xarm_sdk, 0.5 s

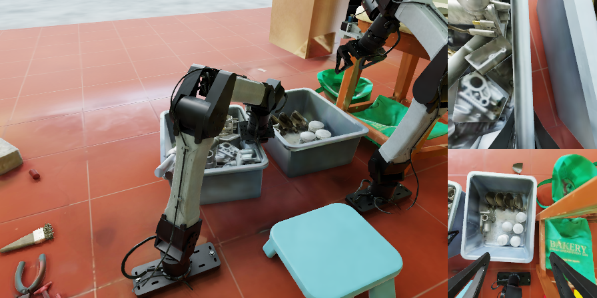R 272 -352 314, 47 1 -88, 1 -100 -1, 95. L 287 -31 101, 41 -14 -90, -26 -96 3, 19. Camera -412 360 647, 75 -31 -58, -38 -92 0
right.set_servo_cartesian([272.4, -352.5, 313.8, -179.4, -28.0, 0.0])
right.set_gripper_position(850)
left.set_servo_cartesian([286.5, -31.2, 100.8, 178.4, -25.4, -14.6])
left.set_gripper_position(173)

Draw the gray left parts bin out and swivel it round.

left.set_servo_cartesian([259.6, -2.6, 118.8, 181.4, -24.3, -33.4])
left.set_gripper_position(59)
